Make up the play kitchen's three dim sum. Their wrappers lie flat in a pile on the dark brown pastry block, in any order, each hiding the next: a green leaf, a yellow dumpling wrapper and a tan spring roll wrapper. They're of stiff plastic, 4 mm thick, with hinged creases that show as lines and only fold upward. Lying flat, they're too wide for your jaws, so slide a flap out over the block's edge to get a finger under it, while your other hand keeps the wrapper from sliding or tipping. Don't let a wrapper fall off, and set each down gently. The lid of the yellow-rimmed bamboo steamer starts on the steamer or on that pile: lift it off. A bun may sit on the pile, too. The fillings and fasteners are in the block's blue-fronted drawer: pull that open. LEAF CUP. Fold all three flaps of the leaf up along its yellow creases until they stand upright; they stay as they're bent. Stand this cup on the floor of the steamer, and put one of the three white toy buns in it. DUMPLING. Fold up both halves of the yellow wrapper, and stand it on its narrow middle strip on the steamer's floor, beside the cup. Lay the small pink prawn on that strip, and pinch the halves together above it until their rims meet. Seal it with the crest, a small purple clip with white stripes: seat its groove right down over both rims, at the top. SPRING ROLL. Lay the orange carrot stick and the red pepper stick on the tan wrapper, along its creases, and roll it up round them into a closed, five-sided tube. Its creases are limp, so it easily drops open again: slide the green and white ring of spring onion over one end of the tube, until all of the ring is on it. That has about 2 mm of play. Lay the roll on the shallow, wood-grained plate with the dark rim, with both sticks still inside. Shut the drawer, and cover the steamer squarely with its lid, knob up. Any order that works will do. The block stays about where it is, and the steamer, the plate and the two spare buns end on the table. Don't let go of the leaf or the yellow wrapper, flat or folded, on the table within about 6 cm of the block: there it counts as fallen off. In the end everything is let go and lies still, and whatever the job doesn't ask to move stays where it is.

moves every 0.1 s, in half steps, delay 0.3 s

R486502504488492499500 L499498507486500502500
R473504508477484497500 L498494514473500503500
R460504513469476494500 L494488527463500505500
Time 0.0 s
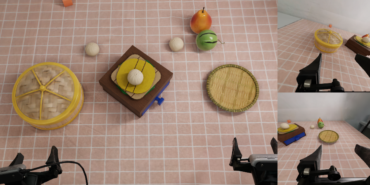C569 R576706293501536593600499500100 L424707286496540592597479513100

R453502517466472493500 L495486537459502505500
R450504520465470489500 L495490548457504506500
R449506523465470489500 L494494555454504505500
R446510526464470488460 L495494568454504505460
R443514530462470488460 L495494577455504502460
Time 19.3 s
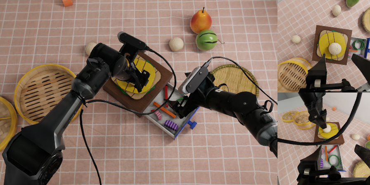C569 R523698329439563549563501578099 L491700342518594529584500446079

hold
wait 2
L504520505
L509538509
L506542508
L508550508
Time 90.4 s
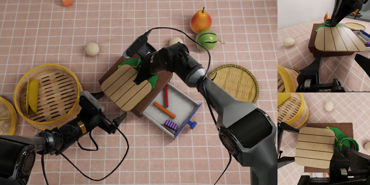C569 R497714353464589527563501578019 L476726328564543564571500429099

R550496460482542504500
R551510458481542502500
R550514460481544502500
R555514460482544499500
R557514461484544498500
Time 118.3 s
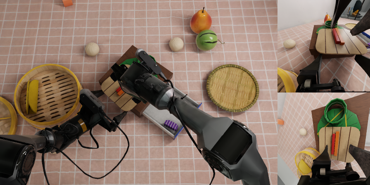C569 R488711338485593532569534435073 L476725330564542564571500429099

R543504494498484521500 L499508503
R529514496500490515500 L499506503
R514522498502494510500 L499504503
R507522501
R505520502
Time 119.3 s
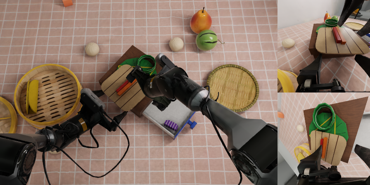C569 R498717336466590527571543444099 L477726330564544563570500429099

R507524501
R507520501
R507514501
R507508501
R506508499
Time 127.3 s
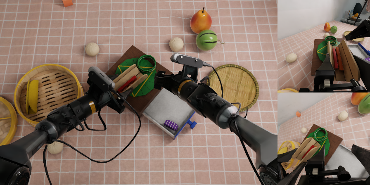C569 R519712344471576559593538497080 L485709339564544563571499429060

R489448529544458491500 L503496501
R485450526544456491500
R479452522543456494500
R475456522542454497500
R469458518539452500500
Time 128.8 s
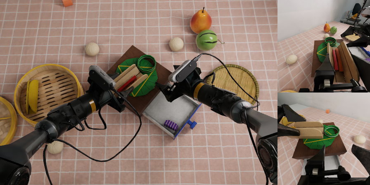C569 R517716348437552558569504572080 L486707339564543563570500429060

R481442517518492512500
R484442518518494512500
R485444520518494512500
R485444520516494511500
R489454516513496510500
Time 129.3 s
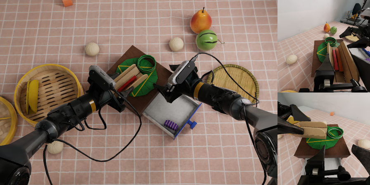C569 R514716348431548554563503578080 L486707339564543563570500429060

R494470507507498506500
R496482502
R499488503
R501490502
R500494500
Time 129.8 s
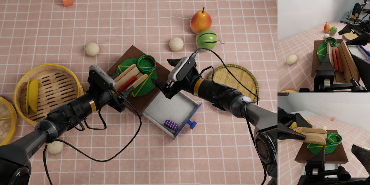C569 R513711350428542555561501580080 L486707339564543563570500429060

hold
hold
hold
hold
L500500500500500500495
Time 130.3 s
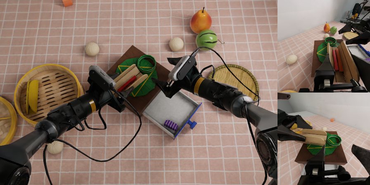C569 R513709350427541555561500580080 L486707339564543563570500429060

L500500500500500500495
L500500500500500500492
L500502500500500500492
L499502498500500500492
L499502498500500500492
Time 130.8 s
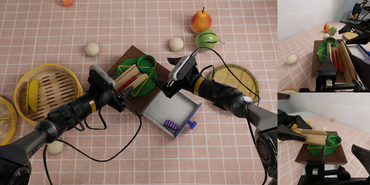C569 R513709350427541555561500580080 L486707339564543563570500428055

L499502498500500500492
L499502498500500500492
L499502498500498500492
L499502498500498500492
L499502498498500501492
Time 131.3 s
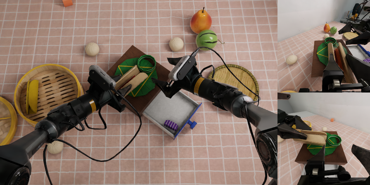C569 R513709350427541555561500580080 L486707339565543563570500428040

L499502498498500501492
L497504499498500501493
L497504499
L497504499
L497504499
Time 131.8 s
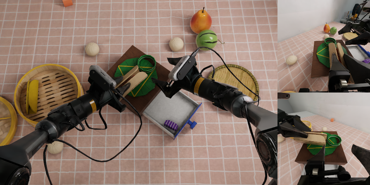C569 R513709350427541555561500580080 L486707339565543563570500428025

L498504501
L498504501
hold
hold
hold
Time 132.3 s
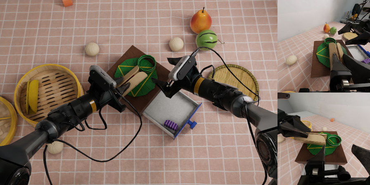C569 R513709350427541555561500580080 L486707339565543563570500428023

hold
L498502501500500500540
L498502501500500500540
L502500499500500500526
L504498498502500499506
L504498498
L505496498
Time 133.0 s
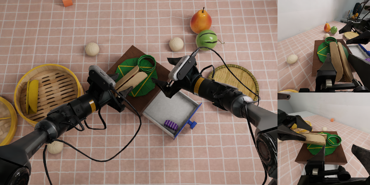C569 R513709350427541555561500580080 L485707339564544563570500429059

L504496500
L504496500
L503496501
L498506495499502498500
L494516492
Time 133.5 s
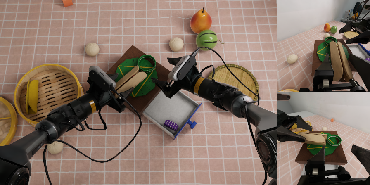C569 R513709350427541555561500580080 L485708339564544564570501429063

L491520489499504498500
L490520491
L489516494
L489514496500502500500
L489514496
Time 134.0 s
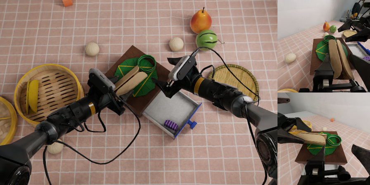C569 R513709350427541555561500580080 L485709338565544562569500428063

L489514494500502500500
L490512493
L492508497
L496504500
L496502502500502500495
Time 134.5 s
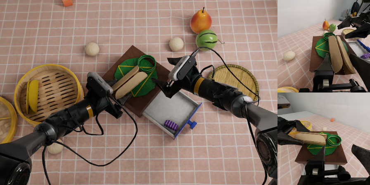C569 R513709350427541555561500580080 L483713336566544561568500427063

L496502502500502500495
L498502501500502500490
L500502500500502500490
L500500500500500500490
L500500500500500500490
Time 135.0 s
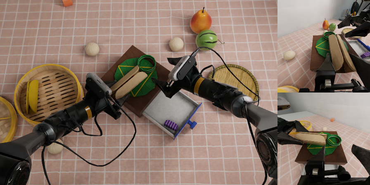C569 R513709350427541555561500580080 L483713336566544561568500427056

L500500500500500500495
L500500500500500500495
L500500500500500500495
L500500500500500500505
hold
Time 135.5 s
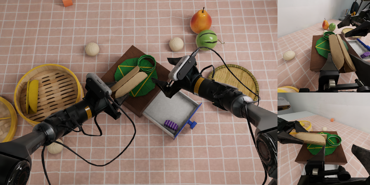C569 R513709350427541555561500580080 L483713336566544561568500426050

hold
L499482503
L499464503
L496450500
L492438497
L484432488504502498500
L477432477
R480510515 L475436474504504500500
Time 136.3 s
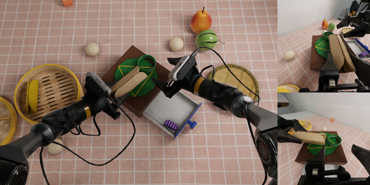C569 R513709350427541555561500580080 L482711335567545559567498426050

R462518528500502500500 L476446476
R466520526 L483464481
R467528525 L492478488
R472528526 L498486495
R475526527498504501500 L497486499
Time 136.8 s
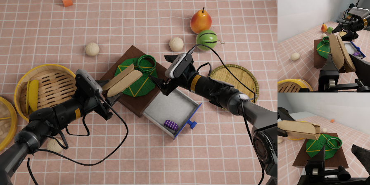C569 R509709353427540556560499580080 L478700331568545558565500424050

R480524524 L497486499
R482520519 L497486499
R490518513 L499488498
R491518510 L500494500
R491518510
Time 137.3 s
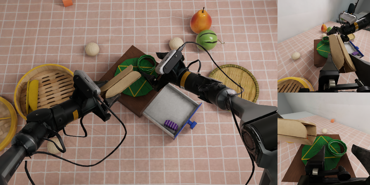C569 R503712357428540556561500579080 L478699330568545558565500424050

R488518512
R489518514
R490518513
R495516509
R500514504
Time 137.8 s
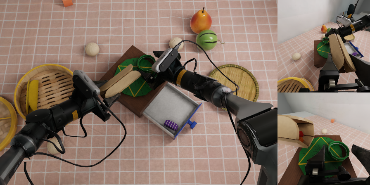C569 R501713359428540556561500579080 L478698330568544559565500424050

R501512502
R501512502
R501510502
R500508500
hold
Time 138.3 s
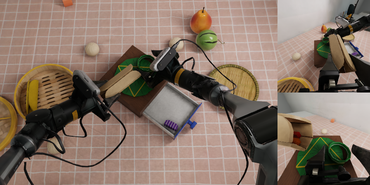C569 R500714360428540557562500579080 L478698330568544559565500424050

hold
R500500500500502500493
R500500500500502500493
R500500500500502500486
R501500497500500500486
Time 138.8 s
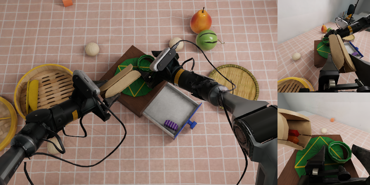C569 R500715361428540557562500578079 L478698330568544559565500424050

R501500497500500500486
R501500497500500500486
R501502497500500500486
R501502497500500500493
R501500497500500500493
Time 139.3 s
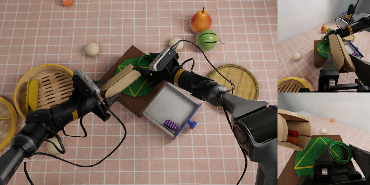C569 R500715361429540557563500578060 L478698330568544559565500424050

R501502497500500500493
hold
hold
hold
R509476500499504498490
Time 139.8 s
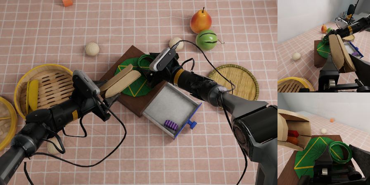C569 R500715361429540558563500578060 L478698330568544559565500424050

R518450501498510496490
R538454507495524493490
R553464511492536492490
R553484516485542496490
R548494520480544500490
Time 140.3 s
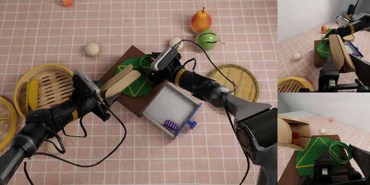C569 R502713360432542560566500575060 L478698330568544559565500424050

R536494521479542507490
R527492521478540510490
R515488520476538515490
R509482520477536517490
R505478517476534519490
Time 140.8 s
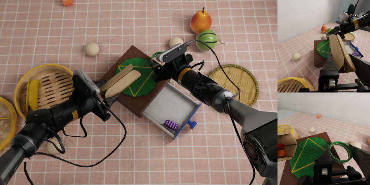C569 R512712362451553570584506554060 L478698330568544559565500424050

R502478514474532520490
R497478508471530524490
R495478504470530526490
R494476501468528527490
R492472497468524527490
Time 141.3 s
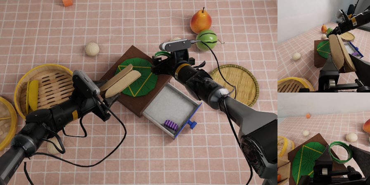C569 R515713364464562569593522529060 L478698330568544559565500424050

R489470496469520529490
R488468492470518531490
R487464490468518532490
R487464490469516533490
R486464489469514533490
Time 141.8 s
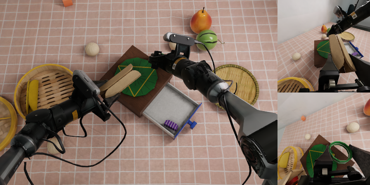C569 R513711362464572559590543503060 L478698330568544559565500424050

R484464488469512533490
R482466488469512533490
R479468487470510535490
R479470487468510536490
R480472489466510537490
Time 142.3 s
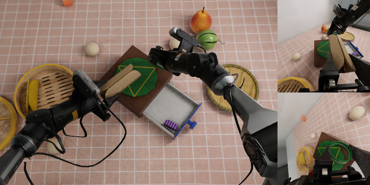C569 R510708358455576546580558483060 L478698330568544559565500424050

R478472490468508536490
R478472490466508537490
R474470490468508536490
R471468489468508536490
R473474488478506525490
